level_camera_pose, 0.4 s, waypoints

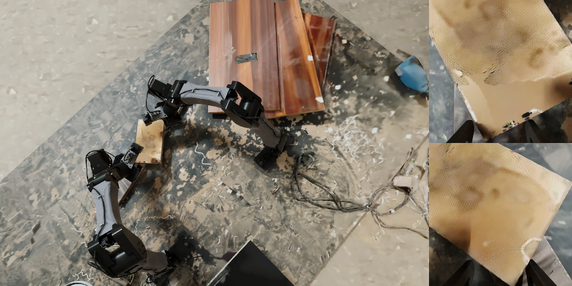R -217 1003 287, -42 85 -32, -50 8 86, 55. L -321 1001 120, 25 87 42, 85 1 -53, 55. Camera 1062, 0 98 20, 100 0 0
R446751322458585468450508586055 L420750280525587542585501447055

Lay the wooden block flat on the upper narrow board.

R441753315455580460443509582054 L421749288529580552583507444054
